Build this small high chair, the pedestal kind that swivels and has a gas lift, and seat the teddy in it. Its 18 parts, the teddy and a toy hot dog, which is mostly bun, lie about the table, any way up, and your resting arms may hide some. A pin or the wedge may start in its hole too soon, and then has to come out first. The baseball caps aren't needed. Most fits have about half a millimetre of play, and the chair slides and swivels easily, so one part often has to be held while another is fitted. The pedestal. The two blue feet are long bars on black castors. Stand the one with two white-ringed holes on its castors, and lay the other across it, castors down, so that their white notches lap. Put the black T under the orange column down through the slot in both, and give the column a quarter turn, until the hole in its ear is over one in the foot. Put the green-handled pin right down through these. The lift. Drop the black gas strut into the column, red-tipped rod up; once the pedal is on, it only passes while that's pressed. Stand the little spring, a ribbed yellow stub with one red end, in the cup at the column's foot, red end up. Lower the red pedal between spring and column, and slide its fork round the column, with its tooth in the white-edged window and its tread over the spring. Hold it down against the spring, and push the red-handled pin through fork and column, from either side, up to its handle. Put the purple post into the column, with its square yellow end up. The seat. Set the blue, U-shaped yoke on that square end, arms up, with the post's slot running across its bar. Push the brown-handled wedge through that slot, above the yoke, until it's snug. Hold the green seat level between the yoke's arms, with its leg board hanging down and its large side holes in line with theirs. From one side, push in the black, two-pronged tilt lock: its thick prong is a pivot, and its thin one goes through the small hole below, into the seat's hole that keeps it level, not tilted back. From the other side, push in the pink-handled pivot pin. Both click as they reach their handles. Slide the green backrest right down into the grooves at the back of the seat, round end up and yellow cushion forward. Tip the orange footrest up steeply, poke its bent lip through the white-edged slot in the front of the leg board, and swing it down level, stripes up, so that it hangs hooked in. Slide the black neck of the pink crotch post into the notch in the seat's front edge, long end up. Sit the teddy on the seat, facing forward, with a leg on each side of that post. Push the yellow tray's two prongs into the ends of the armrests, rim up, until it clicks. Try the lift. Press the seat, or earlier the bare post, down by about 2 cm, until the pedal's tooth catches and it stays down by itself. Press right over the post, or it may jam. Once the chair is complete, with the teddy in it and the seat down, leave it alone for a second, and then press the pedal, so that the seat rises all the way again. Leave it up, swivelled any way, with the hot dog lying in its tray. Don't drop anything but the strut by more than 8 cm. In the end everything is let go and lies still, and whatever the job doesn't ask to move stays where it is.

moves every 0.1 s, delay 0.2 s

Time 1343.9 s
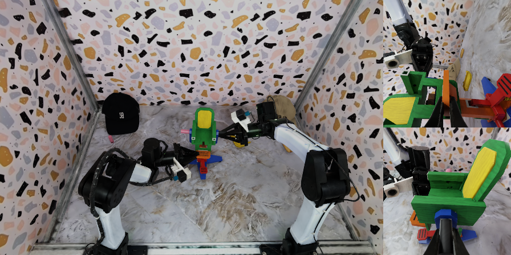C549 R532661384403523502502500600013 L511676368599503517500599483008

R503502505502502498490 L498501499
R503502505502502498490 L498501500
R503502505502502498490 L498501500
R503502505502502498490 L498501500
R503502505501502498490 L498501500
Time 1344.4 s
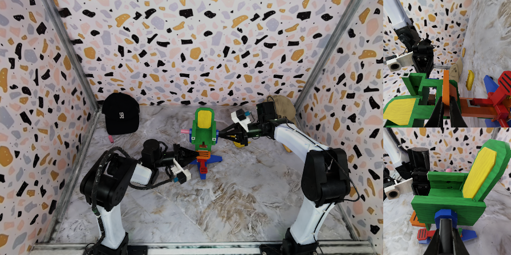C549 R532661384403523502502500600013 L511676368599503517500599485008

R503502505501502498490 L498501500
R503502505502502498490
R503501505502502498490
R503501505502502498490
R503501505502502498490
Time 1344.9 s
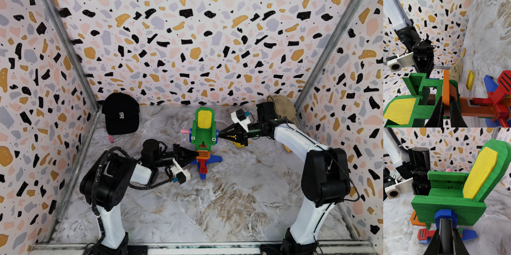C549 R532661383403523502502500600013 L511676368599503516500599486008

R502501505502502498490
R502501505 L500501500498500500514
R502501505 L500501500498500500513
R502501504 L500501500498500500511
R502501505 L503501495
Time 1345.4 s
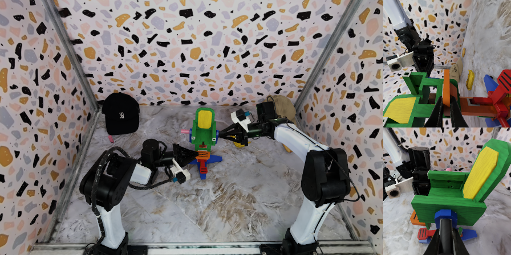C549 R532661383403524502503500600013 L510676370598503519500599486019

R502501504 L504501494498503500500
R502501504 L504502494498503500500
R502500504 L494501492498503500500
R501500503 L484501491498503500500
R501501503 L476502497494498500500
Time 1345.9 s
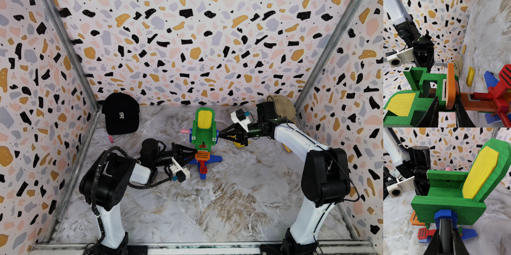C549 R532661384403524503503500600013 L510676370598503519500599485020

L469502505489493499500
L472501513485489498500
L475502517482486497500
L476505520480483496500
L475505523480482496500
